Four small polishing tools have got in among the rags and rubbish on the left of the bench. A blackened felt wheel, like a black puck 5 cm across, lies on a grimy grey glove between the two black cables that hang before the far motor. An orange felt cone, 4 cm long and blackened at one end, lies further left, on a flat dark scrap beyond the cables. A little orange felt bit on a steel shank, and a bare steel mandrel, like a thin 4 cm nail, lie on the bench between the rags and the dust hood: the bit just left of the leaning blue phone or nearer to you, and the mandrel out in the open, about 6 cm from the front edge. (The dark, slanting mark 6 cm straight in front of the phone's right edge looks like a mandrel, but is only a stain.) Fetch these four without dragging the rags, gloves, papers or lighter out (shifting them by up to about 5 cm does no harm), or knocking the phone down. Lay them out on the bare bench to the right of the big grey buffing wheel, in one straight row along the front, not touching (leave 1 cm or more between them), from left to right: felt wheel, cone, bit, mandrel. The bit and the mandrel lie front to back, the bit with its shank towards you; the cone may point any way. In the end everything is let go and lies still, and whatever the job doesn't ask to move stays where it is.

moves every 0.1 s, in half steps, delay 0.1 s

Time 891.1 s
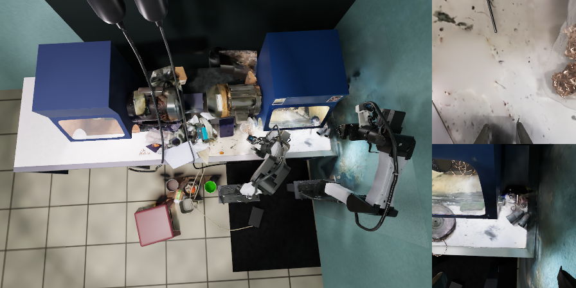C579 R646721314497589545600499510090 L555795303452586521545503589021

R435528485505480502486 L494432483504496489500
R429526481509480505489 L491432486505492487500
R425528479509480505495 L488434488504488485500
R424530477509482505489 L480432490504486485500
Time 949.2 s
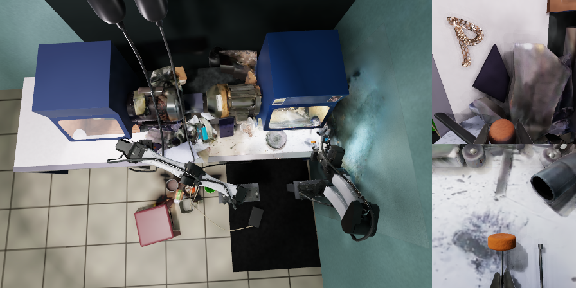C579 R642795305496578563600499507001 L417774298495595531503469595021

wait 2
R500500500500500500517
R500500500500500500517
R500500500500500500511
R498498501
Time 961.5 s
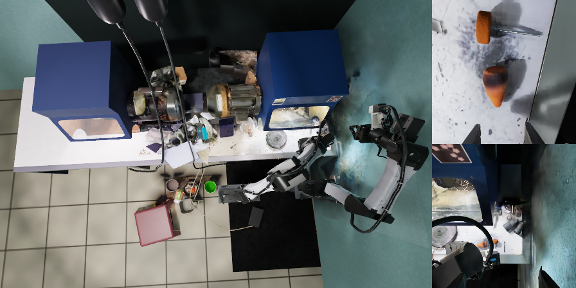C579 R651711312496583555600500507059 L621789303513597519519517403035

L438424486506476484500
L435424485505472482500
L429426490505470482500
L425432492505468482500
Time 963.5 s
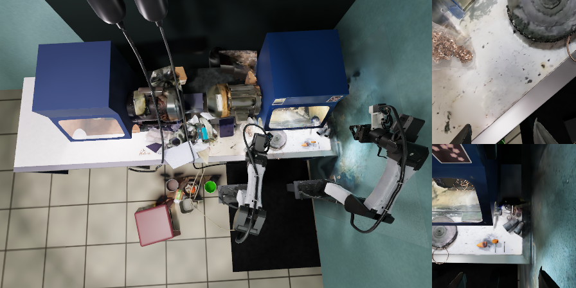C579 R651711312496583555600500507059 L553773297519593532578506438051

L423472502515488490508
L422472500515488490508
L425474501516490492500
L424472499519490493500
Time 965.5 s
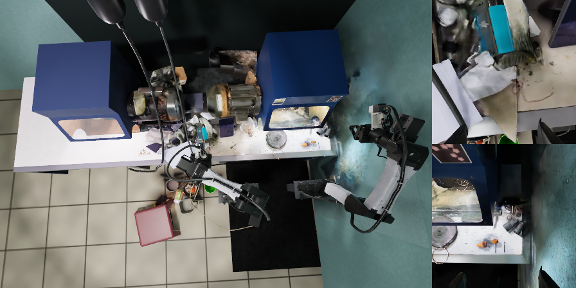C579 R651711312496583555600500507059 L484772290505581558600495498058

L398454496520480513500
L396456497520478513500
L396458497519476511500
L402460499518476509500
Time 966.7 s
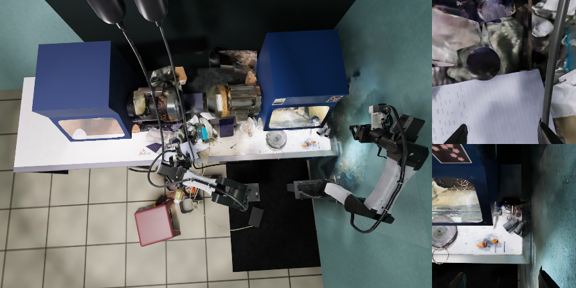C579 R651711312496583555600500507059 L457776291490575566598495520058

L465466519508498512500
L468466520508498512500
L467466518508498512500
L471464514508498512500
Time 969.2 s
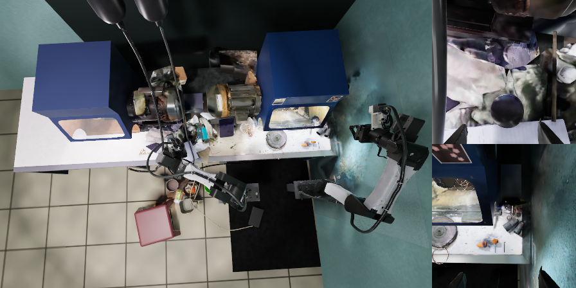C579 R651711312496583555600500507059 L448772303475567570595504530058

L506584508488490484500
L507576505489494487500
L507560501491494491500
L506556499489496492500
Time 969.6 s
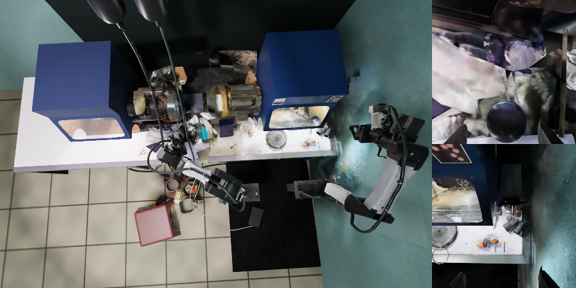C579 R651711312496583555600500507059 L447778306475568569594501533058

L507556501489496492500
L505558502489496492500
L502554504490496494500
L500552504491496495500
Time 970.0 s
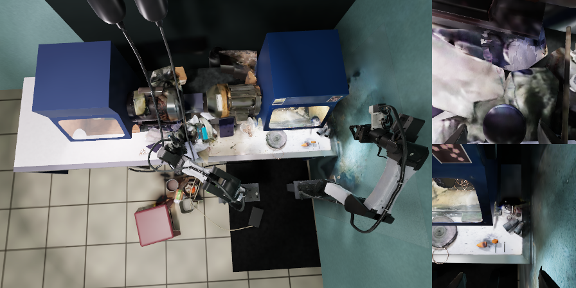C579 R651711312496583555600500507059 L447781307476569568594500534058

L499546503491496495500
L500542500491496495500
L501536497492496497500
L501534497492498497500
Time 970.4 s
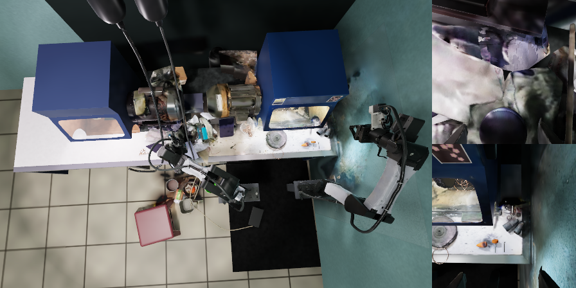C579 R651711312496583555600500507059 L447783309476570568594499534058

L501534497492498497500
L503534496492498497500
L500528496494498496500
L500516496
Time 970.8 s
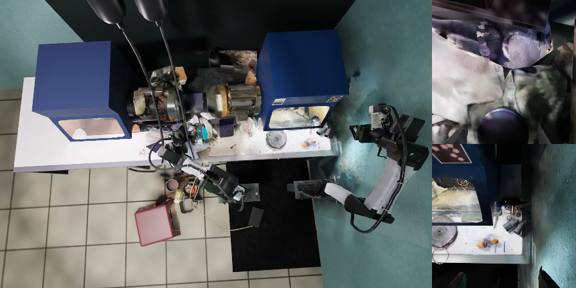C579 R651711312496583555600500507059 L447785309476571566594499534058

L501510497
L502504499
hold
hold
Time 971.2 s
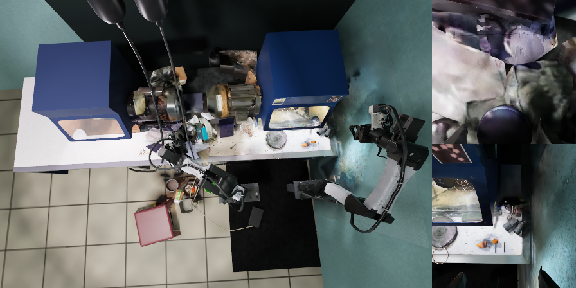C579 R651711312496583555600500507059 L447787308476572565594499535058

L502502499500500500477
L502502499500500500477
L502502499500500500489
L504502498499500498491
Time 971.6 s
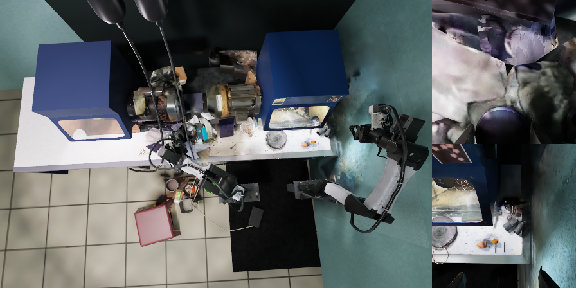C579 R651711312496583555600500507059 L447787308476572565594500535045

L504504498499500498491
L504504498499500498491
L504498498
L505492496
L506484490
L506472484
L508460476
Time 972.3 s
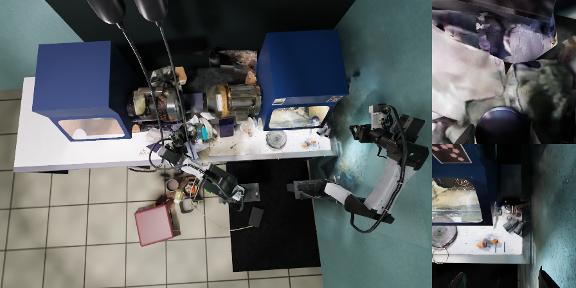C579 R651711312496583555600500507059 L447787308477573564594498535045

L507448470
L507436463504502509490
L508432458506502508490
L516426450505504506490
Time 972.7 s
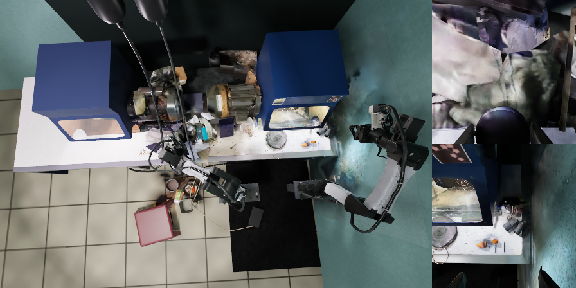C579 R651711312496583555600500507059 L449783304478574563593497536045

L520420446505504506490
L513434463506506508490
L507452483507506510490
L506476495505506506490
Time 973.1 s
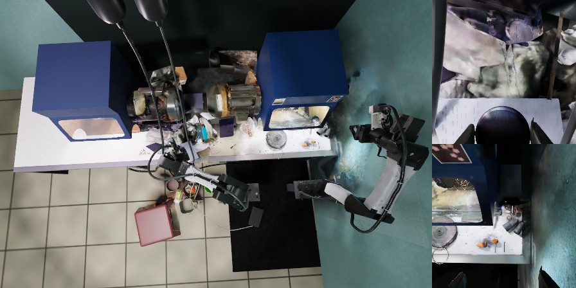C579 R651711312496583555600500507059 L451774297477574563593498537045

L506482495504506505490
L506482495504504505490
L506482495506504504490
L505482496504504503490
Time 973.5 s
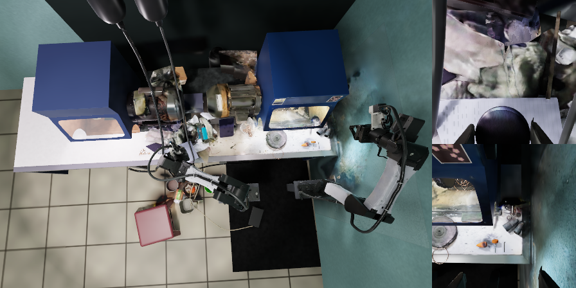C579 R651711312496583555600500507059 L451774296477573564593499536045

L504486498
L501492502
L498494501
L497496499
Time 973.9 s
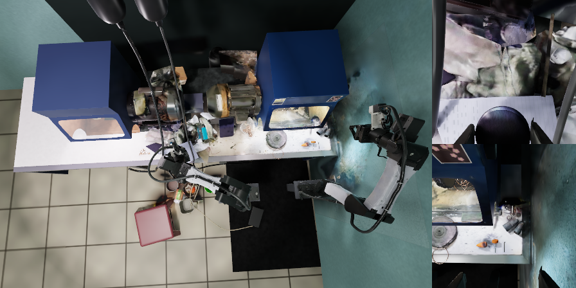C579 R651711312496583555600500507059 L452772296477573565594499534045

L497496499
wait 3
L517486489497504499490
L536474478493510499490
L553464476492518502490
L562462481492524506490
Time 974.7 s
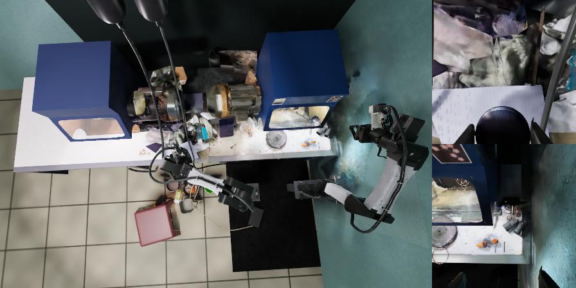C579 R651711312496583555600500507059 L457770293482575563595496532045

L568466485489528505490
L575480495490530507490
L579494506490532507490
L586506512489532505490
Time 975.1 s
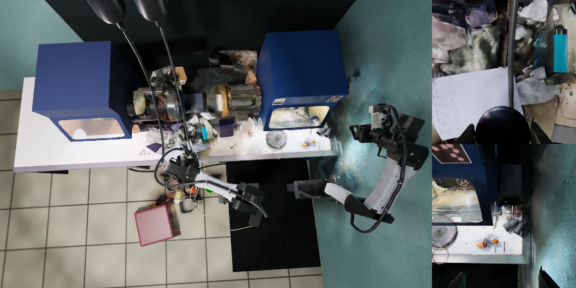C579 R651711312496583555600500507059 L467764289488578561597498522045

L564516509489522501490
L562520508489522501490
L571524508487522500490
L588528511487526500490
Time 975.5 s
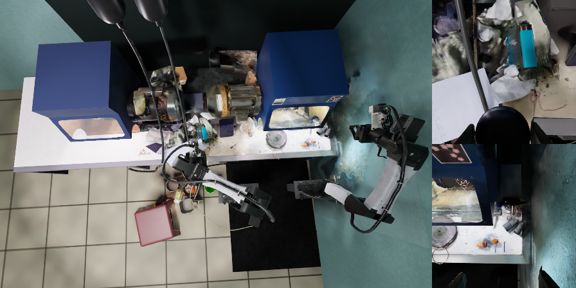C579 R651711312496583555600500507059 L478762291494579561600501509045

L561522506489520501490
L560522504487518500490
L570526506485522501490
L588528508485526501490
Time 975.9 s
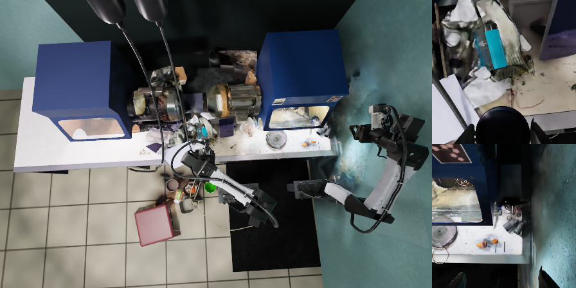C579 R651711312496583555600500507059 L491764294502581558600501494045

L559524502487516500490
L558524501487516500490
L567526501487518500490
L586528503486522498490
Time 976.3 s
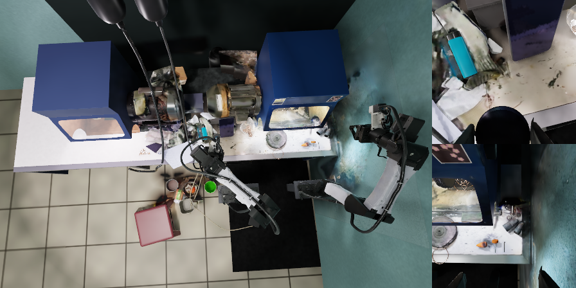C579 R651711312496583555600500507059 L501764296508583555598503482045

L558524501488512497490
L557526499486512498490
L568528498486514498490
L584528499487520500490
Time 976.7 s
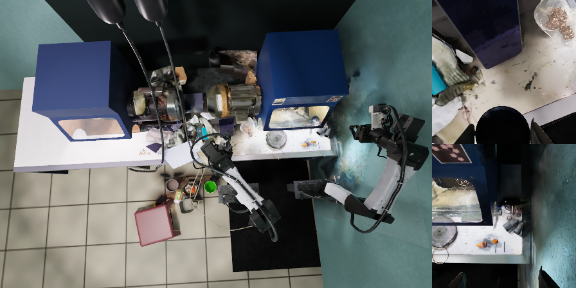C579 R651711312496583555600500507059 L514765298515585551594503467045

L556524495488510499490
L554524496488510499490
L564526498487514502490
L580528501489520501490
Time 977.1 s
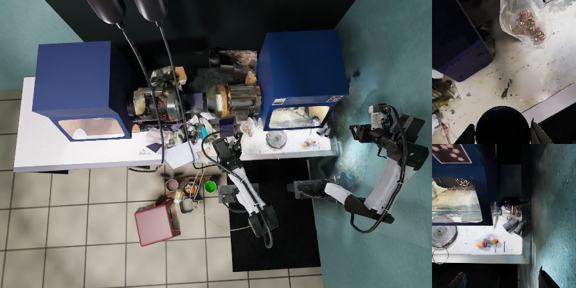C579 R651711312496583555600500507059 L526767299521586547590502456045

L551524500490510503490
L550524498492508502490
L560526500493512504490
L576528501493518504490
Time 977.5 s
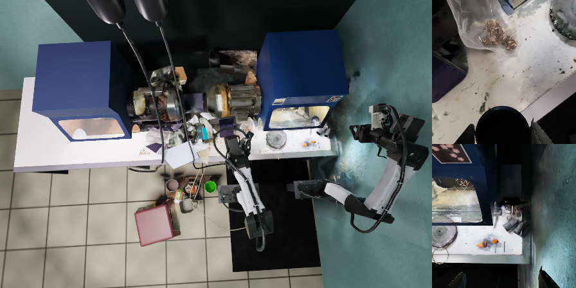C579 R651711312496583555600500507059 L535768299526586544584502446045

L549524501493510504490
L548526499491510504490
L560530500491512504490
L577532498491518504490
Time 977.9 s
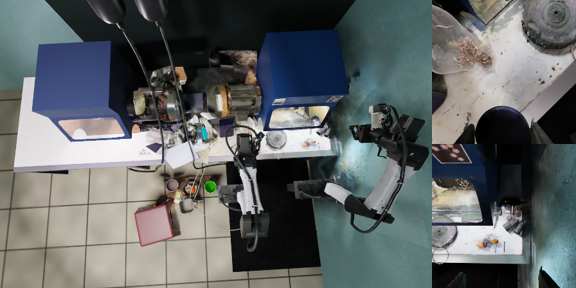C579 R651711312496583555600500507059 L547768300531586541577503436045

L549532496491510504490
L547532497491510504490
L558532501494512505490
L575534499494520505490
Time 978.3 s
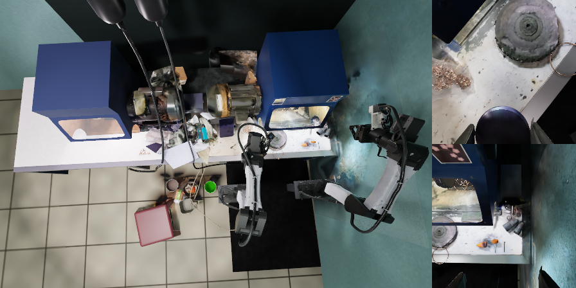C579 R651711312496583555600500507059 L558769300535586537568504427045

L548530499494510505490
L549528501496510506490
L561524506498514505490
L578526504498520505490
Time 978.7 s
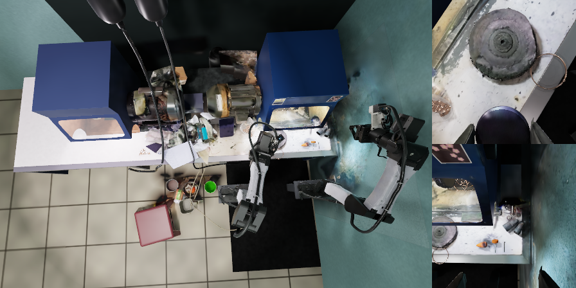C579 R651711312496583555600500507059 L571772300540586532557504418045

L553518508498512505490
L556508515503512505490
L567506519504516505490
L584512517504520505490
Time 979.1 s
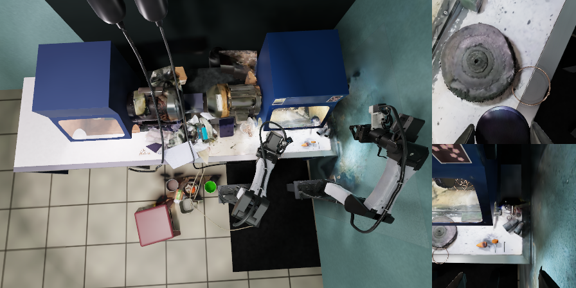C579 R651711312496583555600500507059 L581775299543586526547503412045

L558512514502512504490
L560512513503514505490
L570510517504516505490
L590512516506524504490
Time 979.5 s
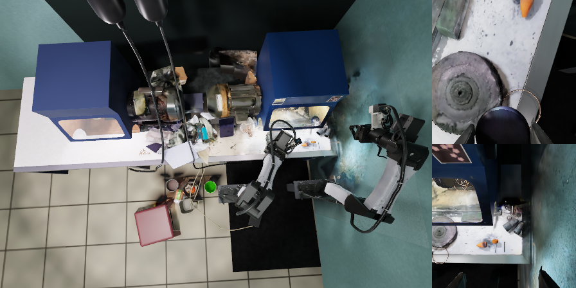C579 R651711312496583555600500507059 L592776300545586521536504407045

L562512514504516505490
L561522515503516505490
L567530519503516505490
L570534517503518505490
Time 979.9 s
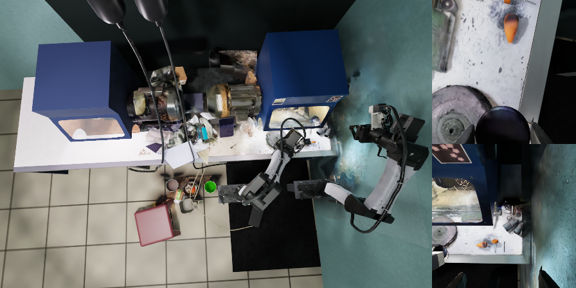C579 R651711312496583555600500507059 L602778301547586517526505404045

L559546516501512506490
L547550519501508506490
L538550519499504507490
L529548515497502508490
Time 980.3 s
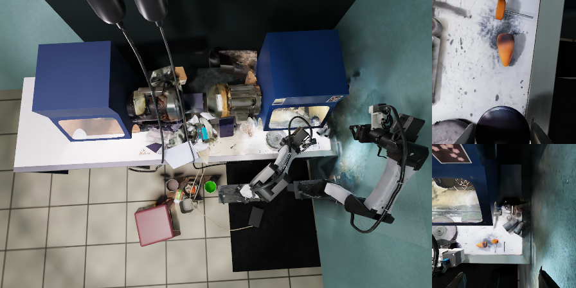C579 R651711312496583555600500507059 L610783303547587514520505402045

L525540515499502507490
L522536514499500507490
L519534511
L518530509
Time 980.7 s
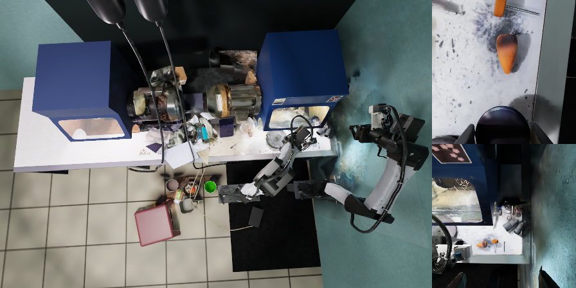C579 R651711312496583555600500507059 L613789305545589511519502402045

L512530507500500504490
L509530505499500507490
L508532503497500508490
L508530503499500507490
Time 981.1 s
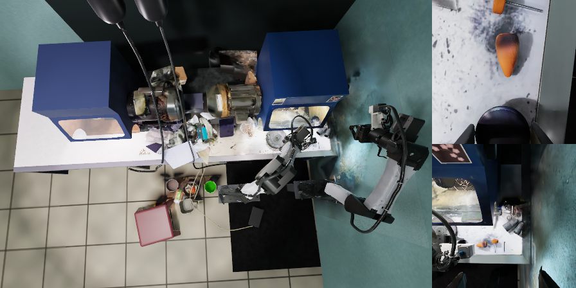C579 R651711312496583555600500507059 L613791305544589510519502402045

L507526501499500507490
L507522501
L508520503
L508520503
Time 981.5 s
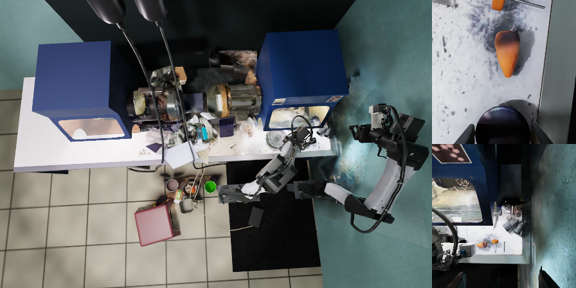C579 R651711312496583555600500507059 L613792305543590509519501402045

L507518501
L507518501
L503516501
L502510504
L500504504
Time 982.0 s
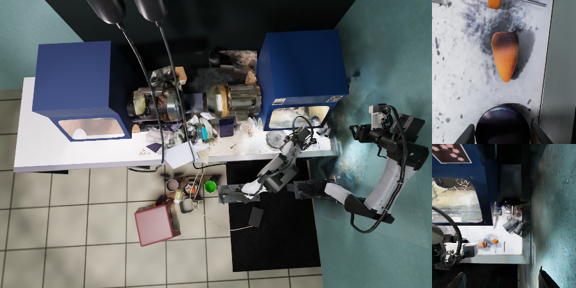C579 R651711312496583555600500507059 L614794305542590509518501402045

L499504503
L498504501
L497504499
L497504499
L497504499
L497504499
L497504499
L497504499
L497504499
L497504499
L499502498
L499502498
L497502499
L496504497
L499502498
hold
L499502498500500500514
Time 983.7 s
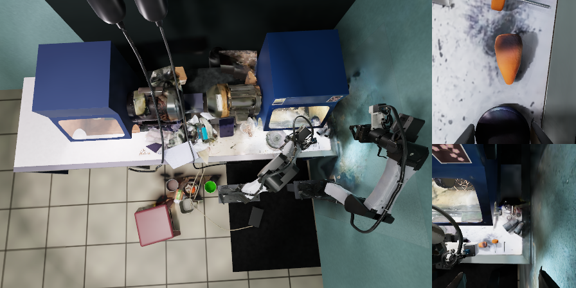C579 R651711312496583555600500507059 L615794305541591509518502402045

L499502498500500500512
L499502498500500500508
hold
hold
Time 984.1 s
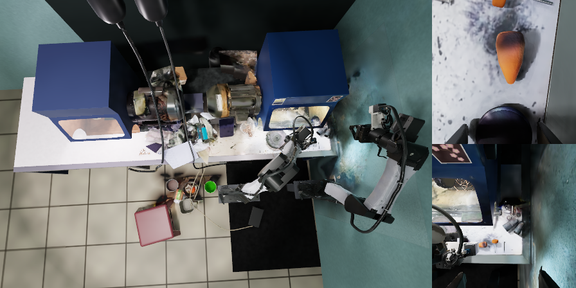C579 R651711312496583555600500507059 L614795305541591510519502402056

hold
L501492497501500497500
L502484499503500496500
L503474501504500494500
L506462504507500492500
L507448505510500488500
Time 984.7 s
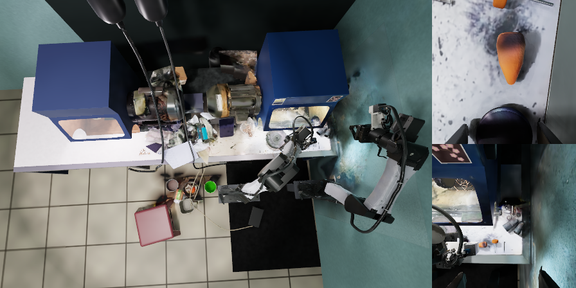C579 R651711312496583555600500507059 L614795305541591510519502402056

L512432510514500487500
L515420513514502484500
L516416514516502483500
L505422502514502487500
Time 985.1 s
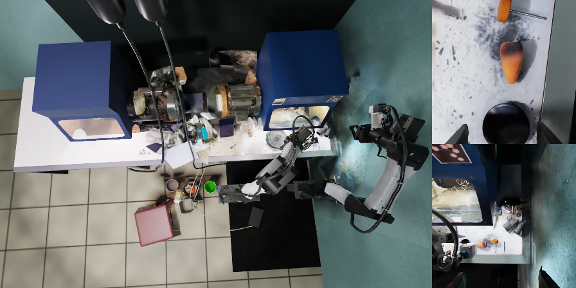C579 R651711312496583555600500507059 L615790306544589513519505402056

L496428487509502491500
L482426467505500493500
L473424453505500496500
L470418448505500496500
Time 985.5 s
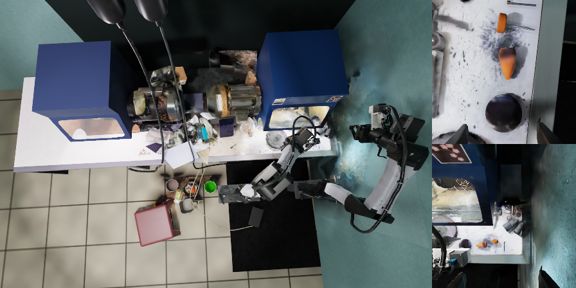C579 R651711312496583555600500507059 L614782304547587516519507402056

L468416449505500493500
L480438468505500493500
L490462485505500496500
L497480495
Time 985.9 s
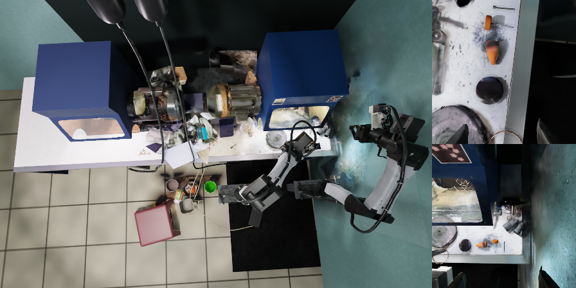C579 R651711312496583555600500507059 L609771296548586517519508402056

L497486495
L498484496
L498484496
L501484497
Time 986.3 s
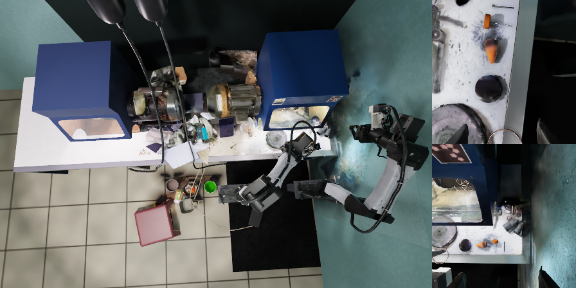C579 R651711312496583555600500507059 L609771296548586517519508402056

L502486499
L500490500
L501496502
hold
